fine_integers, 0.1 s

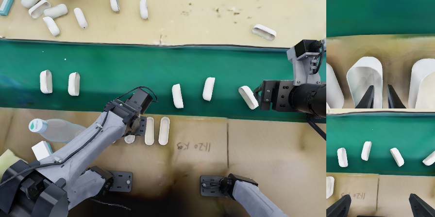R 273 -265 291, 45 3 -89, 3 -100 -2, 88. L 202 134 30, 1 4 -100, -3 -100 -4, 21. Camera 103 16 702, 27 1 -96, 5 -100 0
27264,-26480,29084,-30330,-368,-7258,8762,20192,13445,3041,-30967,408,-216,2111

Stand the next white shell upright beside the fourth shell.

29714,-22027,23852,-29133,-740,-5744,7090,20140,13483,4903,-30983,410,-120,2200
